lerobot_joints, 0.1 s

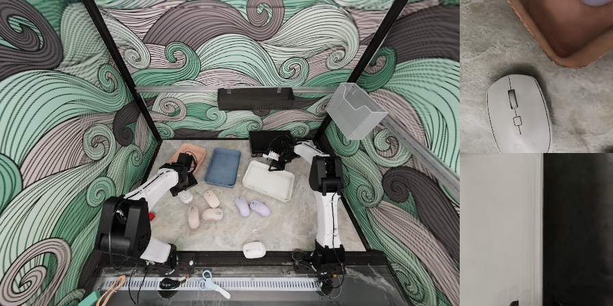R joints 5 140 112 -60 -30 -59, 468 -191 29, 1 51 -86, 89 -39 -23, 22. L joints -8 90 58 -47 -12 -41, 310 293 92, 25 18 -95, 55 -83 -1, 81. Camera -60 56 796, 65 0 -76, 0 -100 0
{"right_j1.pos": 4.7, "right_j2.pos": 140.5, "right_j3.pos": 112.2, "right_j4.pos": -60.3, "right_j5.pos": -30.3, "right_j6.pos": -59.5, "right_grip.pos": 22, "left_j1.pos": -8.3, "left_j2.pos": 89.5, "left_j3.pos": 58.2, "left_j4.pos": -46.5, "left_j5.pos": -12.3, "left_j6.pos": -41.1, "left_grip.pos": 83}

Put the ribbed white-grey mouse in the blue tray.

{"right_j1.pos": 4.7, "right_j2.pos": 140.2, "right_j3.pos": 111.7, "right_j4.pos": -59.9, "right_j5.pos": -30.0, "right_j6.pos": -59.4, "right_grip.pos": 22, "left_j1.pos": -10.3, "left_j2.pos": 86.4, "left_j3.pos": 56.4, "left_j4.pos": -48.1, "left_j5.pos": -15.0, "left_j6.pos": -48.9, "left_grip.pos": 84}
